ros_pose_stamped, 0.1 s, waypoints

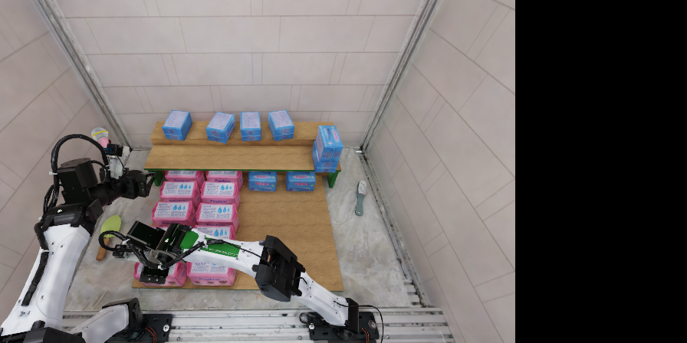R 153 260 118, 8 51 -85, -100 3 -8, 81. L 360 298 295, 86 -25 -45, 26 96 -4, 92. Camera -105 -59 860, 64 0 -77, -1 -100 -1
right_pose: {position: {x: 0.1525, y: 0.2596, z: 0.1179}, orientation: {x: -0.679, y: 0.683, z: 0.160, w: 0.218}}
right_gripper: {position: 0.0809}
left_pose: {position: {x: 0.3602, y: 0.2979, z: 0.2948}, orientation: {x: 0.100, y: 0.844, z: -0.087, w: 0.519}}
left_gripper: {position: 0.0925}

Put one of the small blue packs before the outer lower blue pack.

right_pose: {position: {x: 0.1460, y: 0.2500, z: 0.1441}, orientation: {x: -0.683, y: 0.688, z: 0.150, w: 0.195}}
right_gripper: {position: 0.0819}
left_pose: {position: {x: 0.4124, y: 0.2767, z: 0.3068}, orientation: {x: 0.096, y: 0.835, z: -0.072, w: 0.537}}
left_gripper: {position: 0.0924}
